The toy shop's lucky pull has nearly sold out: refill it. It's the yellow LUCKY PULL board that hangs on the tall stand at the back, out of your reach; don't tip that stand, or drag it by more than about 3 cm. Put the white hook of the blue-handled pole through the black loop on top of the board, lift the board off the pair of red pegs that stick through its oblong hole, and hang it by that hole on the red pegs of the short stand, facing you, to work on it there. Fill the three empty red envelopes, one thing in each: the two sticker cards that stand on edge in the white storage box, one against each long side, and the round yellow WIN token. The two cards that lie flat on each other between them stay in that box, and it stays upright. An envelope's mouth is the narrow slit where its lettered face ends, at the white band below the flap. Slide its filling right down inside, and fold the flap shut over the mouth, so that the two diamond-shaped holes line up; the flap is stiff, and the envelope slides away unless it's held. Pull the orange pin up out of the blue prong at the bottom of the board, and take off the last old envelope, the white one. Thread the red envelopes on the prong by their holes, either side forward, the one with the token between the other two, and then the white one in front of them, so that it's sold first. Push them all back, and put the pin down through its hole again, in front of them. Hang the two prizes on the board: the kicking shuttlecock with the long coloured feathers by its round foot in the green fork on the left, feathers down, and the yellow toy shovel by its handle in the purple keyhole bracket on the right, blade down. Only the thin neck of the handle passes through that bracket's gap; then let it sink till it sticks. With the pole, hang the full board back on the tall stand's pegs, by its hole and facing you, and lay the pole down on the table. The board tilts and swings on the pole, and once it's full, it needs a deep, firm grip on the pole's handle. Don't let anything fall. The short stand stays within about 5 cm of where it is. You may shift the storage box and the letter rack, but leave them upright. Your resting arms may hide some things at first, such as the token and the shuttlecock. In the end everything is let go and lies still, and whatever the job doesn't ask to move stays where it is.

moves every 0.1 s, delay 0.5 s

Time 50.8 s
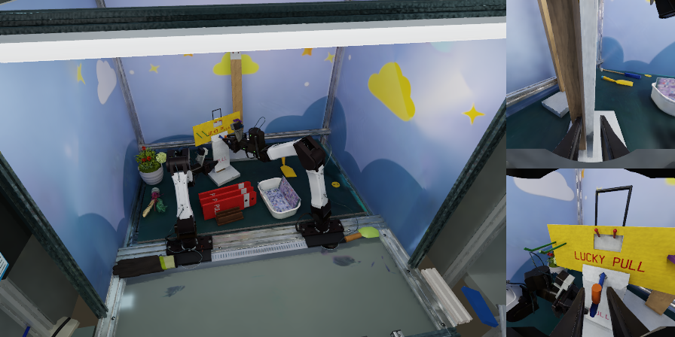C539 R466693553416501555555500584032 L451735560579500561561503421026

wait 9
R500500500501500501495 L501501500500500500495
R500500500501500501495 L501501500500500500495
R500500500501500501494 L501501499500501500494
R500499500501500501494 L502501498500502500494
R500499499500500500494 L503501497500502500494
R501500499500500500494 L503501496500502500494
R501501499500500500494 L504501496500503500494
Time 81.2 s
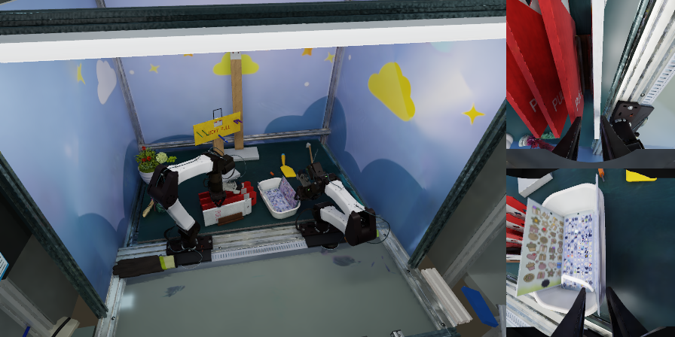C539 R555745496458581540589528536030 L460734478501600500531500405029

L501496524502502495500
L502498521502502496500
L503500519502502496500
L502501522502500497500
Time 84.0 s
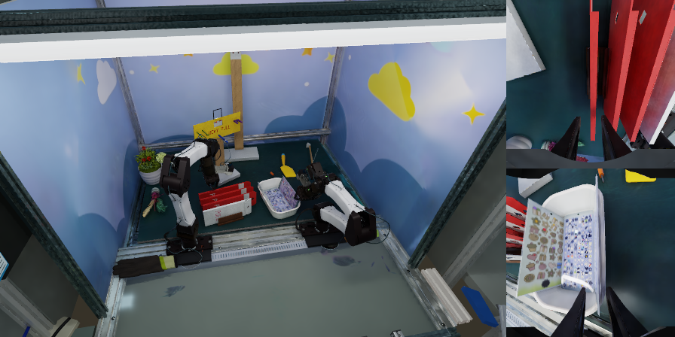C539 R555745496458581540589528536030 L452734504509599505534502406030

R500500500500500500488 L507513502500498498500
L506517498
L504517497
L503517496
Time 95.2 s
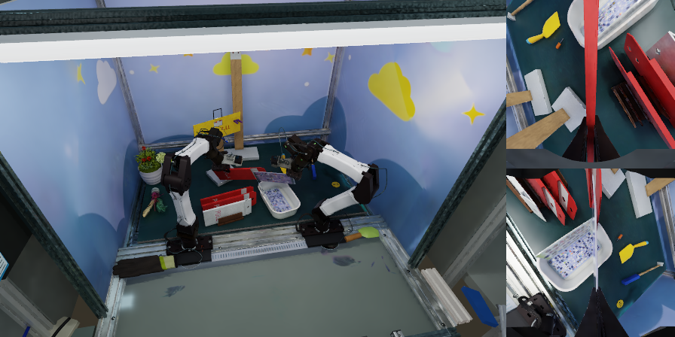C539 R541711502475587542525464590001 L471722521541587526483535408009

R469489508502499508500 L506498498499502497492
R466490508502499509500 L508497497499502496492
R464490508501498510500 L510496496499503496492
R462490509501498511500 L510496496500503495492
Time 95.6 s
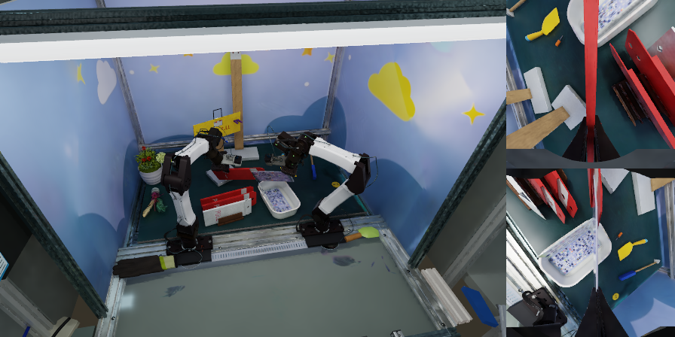C539 R537708502484590540523464590001 L470722521539588527483535408009

R461490509501498512500 L510496496500503495492
R462489508502498513500 L510496497500503496492
R462489508502498513500 L509496497500502496492
R461488509502498514500 L508496497500502496492
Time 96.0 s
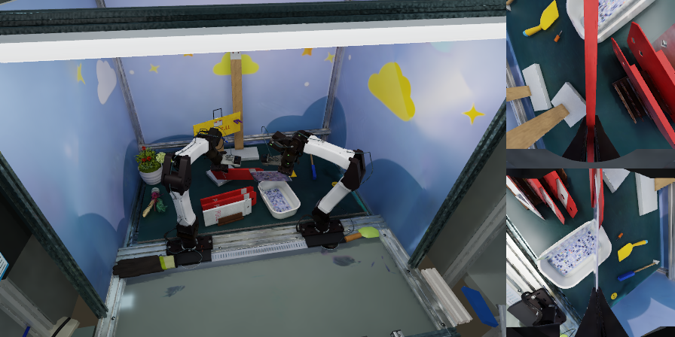C539 R534709503487591539521464591001 L468723522537589527484535408009

R460488510503498514500 L507496498500502496492
R460487510503498514500 L506496498500502496492
R461486509503498515500 L505496499500501497492
R463486509503498516500 L505497498500501497492
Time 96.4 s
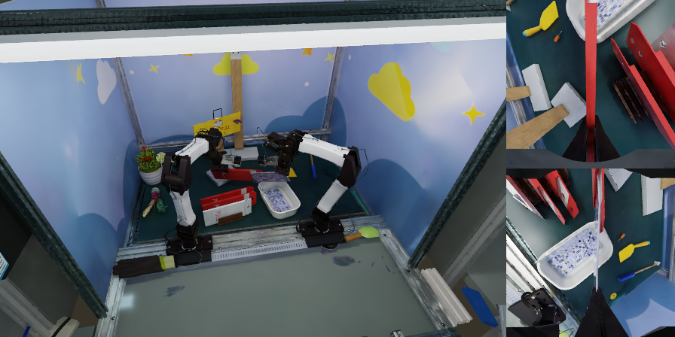C539 R532711504490592537519465592001 L468723521537589527483535408009

R464486508504498516500 L504497498
R464486508504498516500 L504497498
R464486508504498516500 L504497498
R464486508504498516500 L504498498
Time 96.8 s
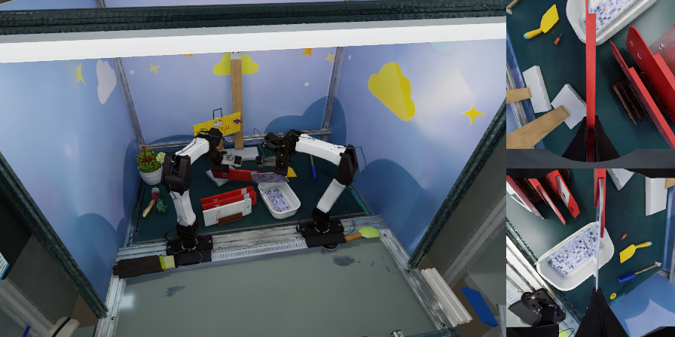C539 R530712505493593536518466592001 L469723521538588527483535408009

R466486508504498516500 L504498498
R467485509504499517500 L503499498
R468485509504499516500 L503499498
R469485509504499516500 L503500498
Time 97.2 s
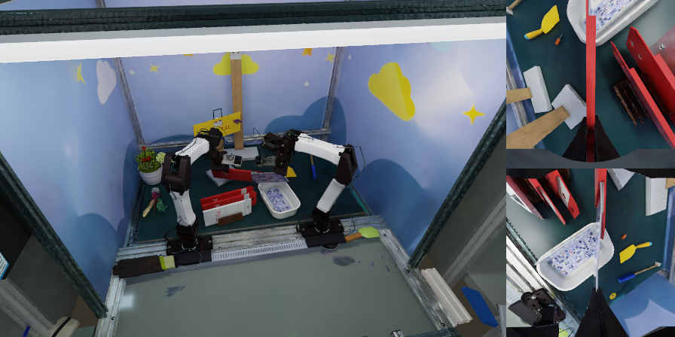C539 R530712505493593536517466592001 L469723521539588527483535408009

R472487509505499514500 L502500498
R477490509505499512500 L502501498
R483492508504500509500 L502500498
R490494507503500506500 L502500498
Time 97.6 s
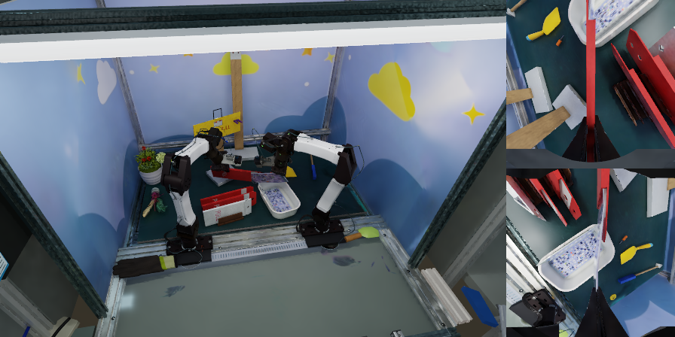C539 R529712505492593535517467593001 L470722521540588527483536408009

R497497504502501502500 L502501498
R502500502
R507503500500501497500
R508503499499501497500
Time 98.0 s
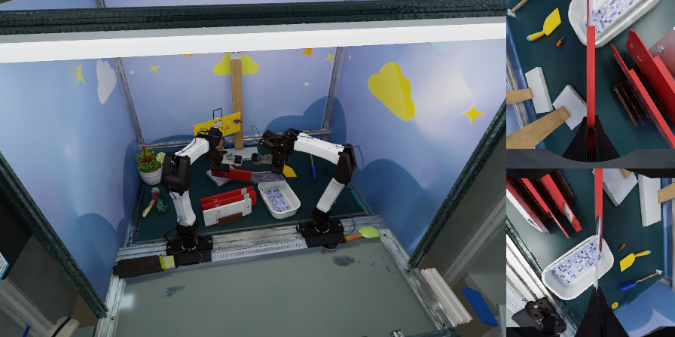C539 R524710505484592536519467593001 L470722521540588527483536408009

R508503499499501497500
R507503499499501497500
R507503499499501497500
R507504499499501497500
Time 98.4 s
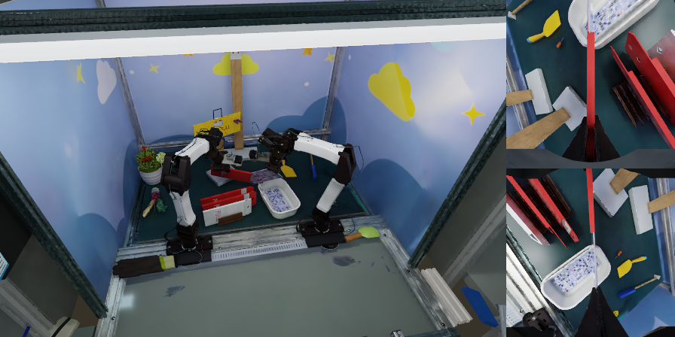C539 R519708507477589539521466592001 L471722521541587527483536408009

R507503499499500497500
R506503499499500497500
R506503498499500497500
R505503498500500497500
R505503498500500497500
R505504499500500497500
R505504499 L498500501
R505504499 L498500501
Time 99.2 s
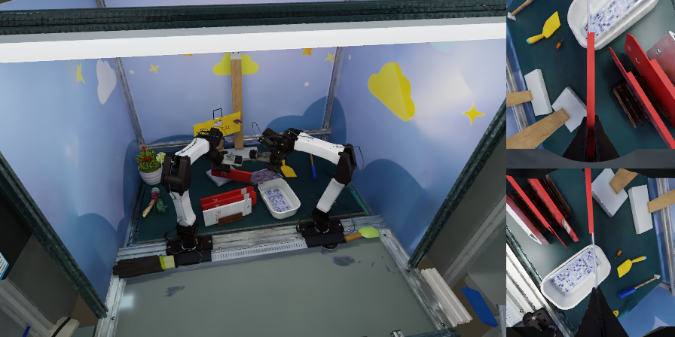C539 R520708507477589539521466592001 L471722520541587526483536408009

R504504499 L498500501
R504504499 L498500501
R504504499 L498500501
R504504499 L498500501
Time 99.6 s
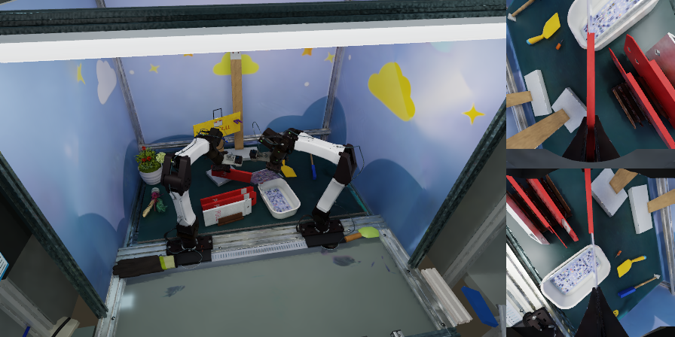C539 R520707507477589539521466591001 L471722520542587526483535408009

R504504499 L498500501
R503504499 L498500501
R503504499 L498500501
R503503499 L498500501
R502503498 L498500501
R502503498 L498500501
R512497496498499497500 L497496500499500501492
R523492493497499495500 L496492499497500501492
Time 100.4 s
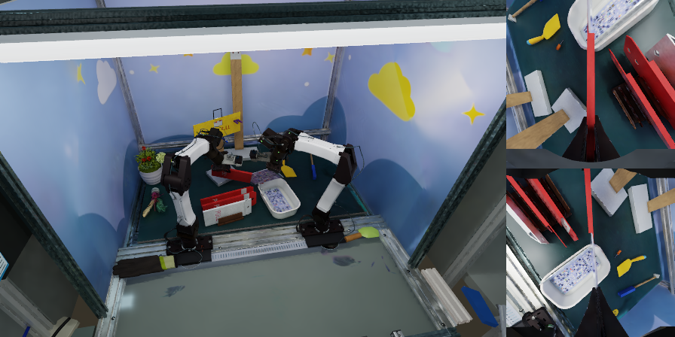C539 R520708507477589539521465591001 L471722520542587526483535408009

R528486492497499495500 L496488500
R530480493498500496500 L495487502
R527475495 L493492505498499503492
R524472497500500500500 L490495508499498505492
R524477495 L488502508499497506492
R525482492 L486508507498497508492
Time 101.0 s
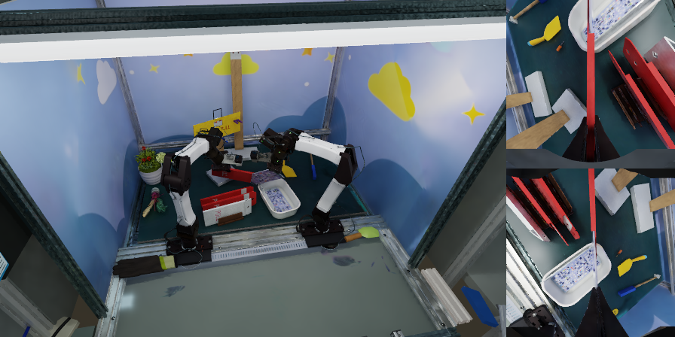C539 R522707506478590538520466592001 L472720520544586525483536408009

R526485489500501500500 L484513507498496510492
R525486488500503501500 L482515508498495511492
R520488485500501502500 L480515509499495512492
R515489483501499502500 L480516509499495512492
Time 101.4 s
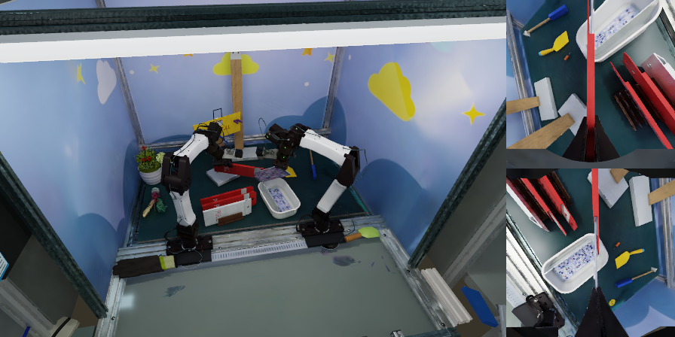C539 R529702506481591537520466592001 L475713520550583525483538409009

R503490486501495506500 L480513503498494509492
R494490490500492510500 L481509496497493506492
R495496492499490513500 L484505490496493503492
R496500492500488516500 L486504485496493501492
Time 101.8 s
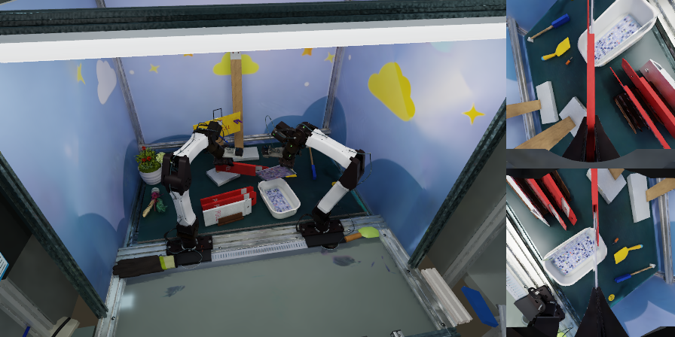C539 R534699504480591538520466592001 L476712519553582523482537409009

R500501491500488518500 L487502480495494498492
R498497490500486519500 L487501477494494496492
R494493492500485520500 L487502478493493494492
R492493493499484519500 L487504478492493493492
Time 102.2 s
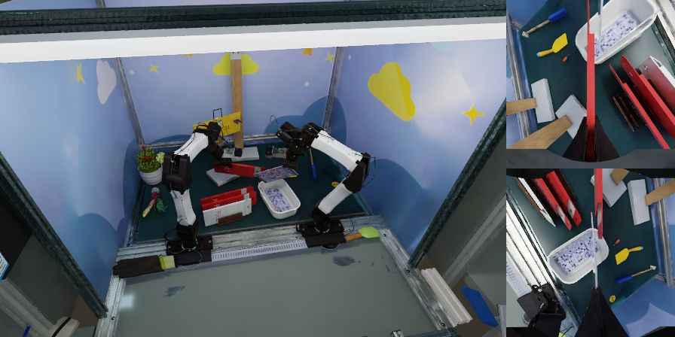C539 R536698500476590537519467592001 L475713520551583521483534408009

R492492494499484519500 L487505480492494493492
R492490494499483519500 L487504481493495492492
R493491497498484519500 L487507485492495492492
R493493499497485518500 L487510488492495492492
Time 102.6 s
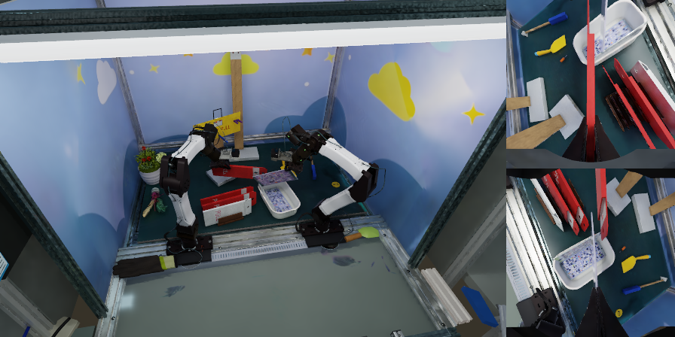C539 R538702498459586531515472595001 L472713514556581519489530405009

R494494503496486518500 L487512491492495492492
R494493504497486519500 L486512493492496492492
R495494508496487520500 L485513497493496493492
R496495508496487520500 L485514500492496493492
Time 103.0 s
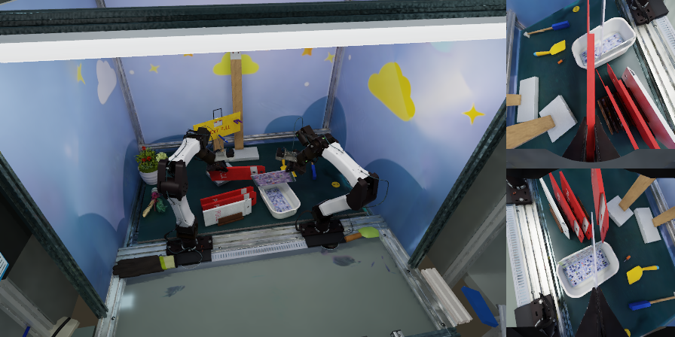C539 R539703499444580524511478597001 L469713510564575516496524403009

R498495505496490519500 L488517499492497495492
R499496502497493516500 L491517498492498497492
R500496498497496514500 L493515496494499499492
R499493497498497512500 L494513496495499500492
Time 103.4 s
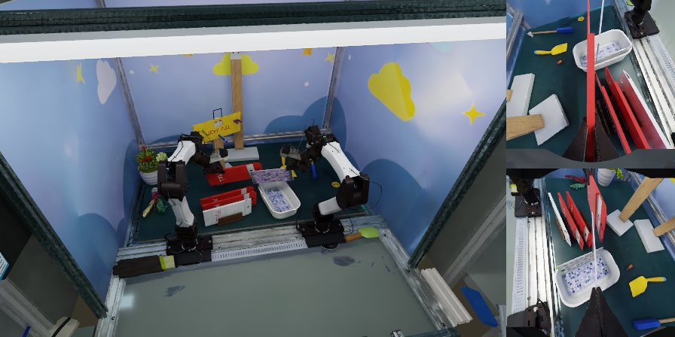C539 R540704503432571517507483598001 L466714508571568515505517402009

R498493496497498509500 L494513495495499501492
R498493497497498508500 L494515495495499502492
R498492499497498507500 L493516497495498503492
R499493501497499507500 L492517498495498503492
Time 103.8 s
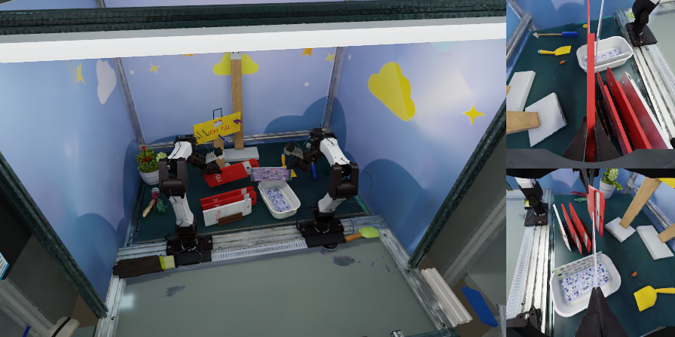C539 R541707509422562509504490599001 L463716510576563515509512401009

R499493502497499506500 L492517499495498504492
R498490500498500506500 L493516499496499504492
R498489498498500505500 L494515497496499504492
R497488497499500505500 L494513497497499504492
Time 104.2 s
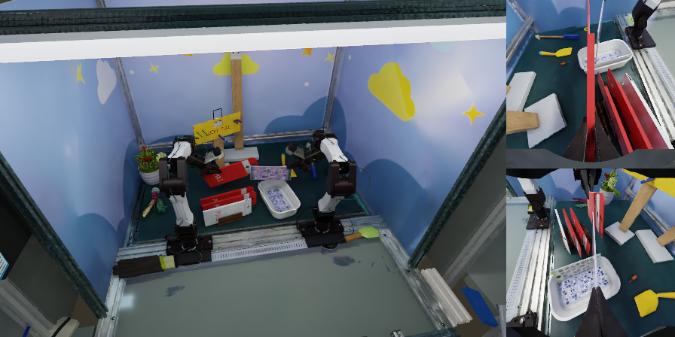C539 R541708510419558508503490599001 L462716511578561515510511401009

R498488497499500505500 L494512496497499504492
R498489497499500505500 L495512496497499504492
R498489497499500504500 L495512496497499504492
R498490497499500503500 L496511497498500504492
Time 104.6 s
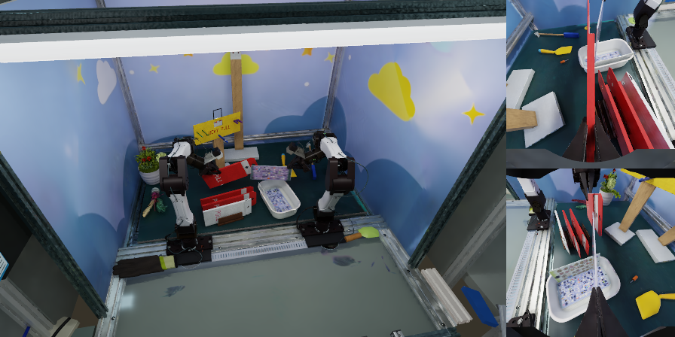C539 R542709512418557507503492600001 L461717511578560514511509401009

R498492497 L496508498499500504492
R499495498 L496506499499500504492
R500498498 L497505500499499503492
L498504500
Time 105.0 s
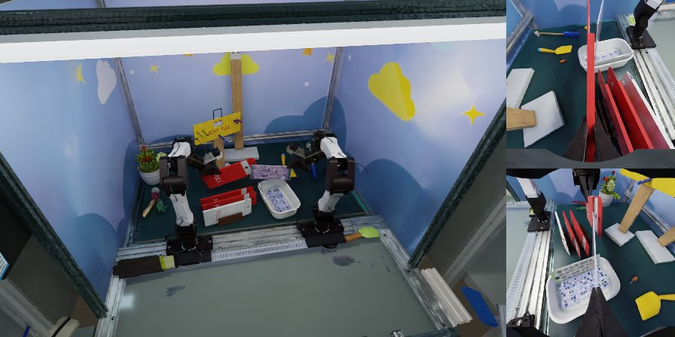C539 R542708512417555507503492600001 L461718511578561514512508401009

L499502500
hold
hold
hold
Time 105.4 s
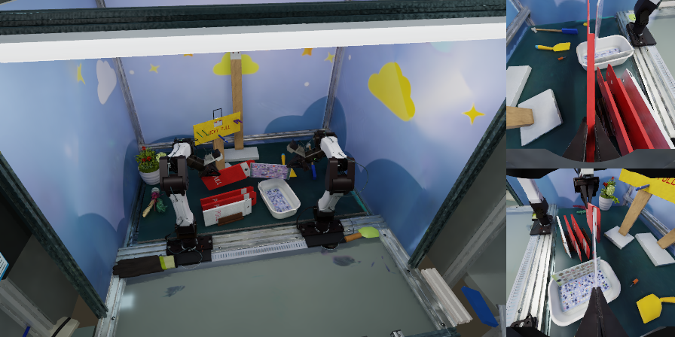C539 R541706511416553506503493600001 L460720511577562513511507401009

hold
hold
hold
hold
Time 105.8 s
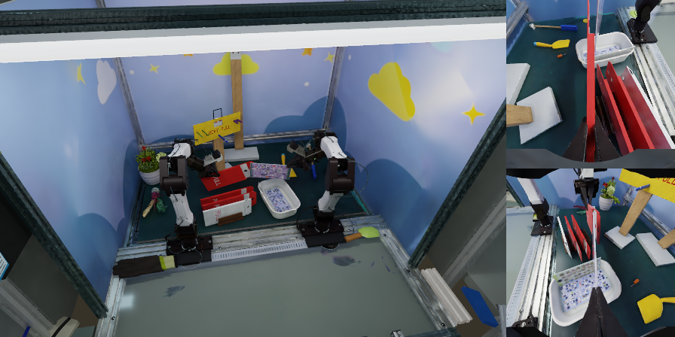C539 R541706511416553506503494600001 L460721510576564513511507401009

hold
hold
R499501506502498499500
R497501511504497498500
R497502510504497498500
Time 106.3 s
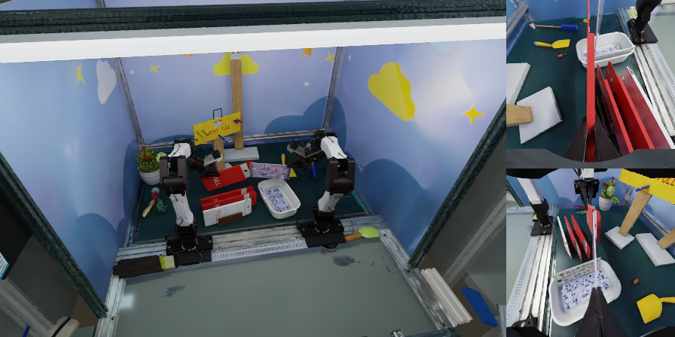C539 R541706511416553506503493600001 L460721510576564513512507401009

R497504511502498497500
R496504510501498497500
R496504510501499497500
R495506509
R494508508
R493507506498499499500
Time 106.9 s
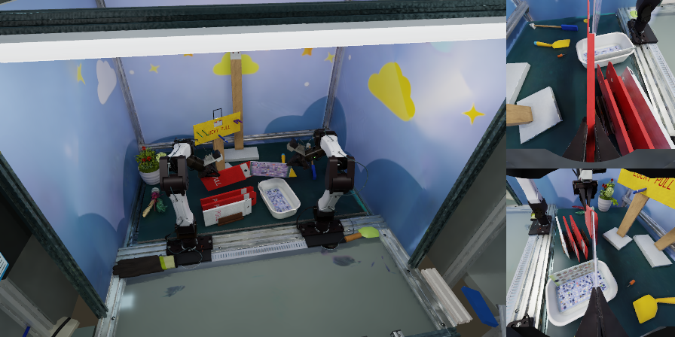C539 R541705513416553507503491600001 L460721511576564513512506401009

R493507503
R495507502
R497505501
R498506501
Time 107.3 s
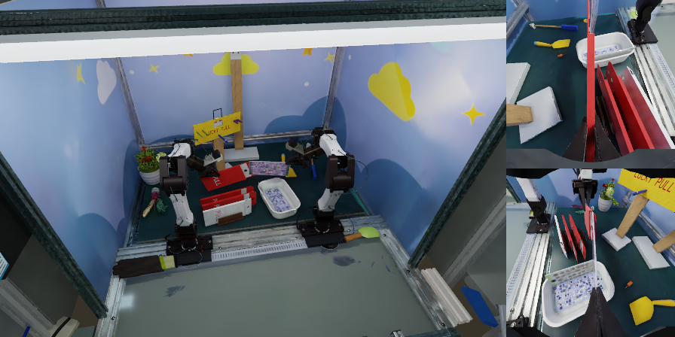C539 R540705515416554507501489599001 L460721511576564513512506401009

R498506501
R499506501
R499506501
R499506501
